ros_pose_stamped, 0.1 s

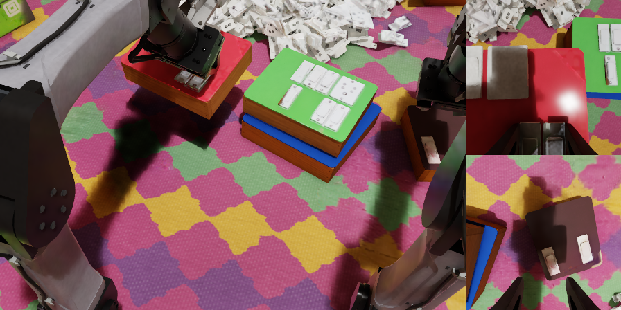R 334 -333 145, 28 -16 -95, -27 -96 8, 45. L 385 54 191, 41 -26 -87, -49 -87 3, 46. Camera -124 -3 710, 54 1 -84, 1 -100 0
right_pose: {position: {x: 0.3343, y: -0.3334, z: 0.1451}, orientation: {x: 0.978, y: -0.130, z: 0.152, w: 0.060}}
right_gripper: {position: 0.0455}
left_pose: {position: {x: 0.3848, y: 0.0539, z: 0.1909}, orientation: {x: 0.937, y: -0.243, z: 0.240, w: 0.079}}
left_gripper: {position: 0.0461}

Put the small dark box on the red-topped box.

right_pose: {position: {x: 0.3449, y: -0.3458, z: 0.1390}, orientation: {x: 0.981, y: -0.064, z: 0.184, w: 0.013}}
right_gripper: {position: 0.0461}
left_pose: {position: {x: 0.3856, y: 0.0236, z: 0.2034}, orientation: {x: 0.937, y: -0.239, z: 0.246, w: 0.067}}
left_gripper: {position: 0.0013}
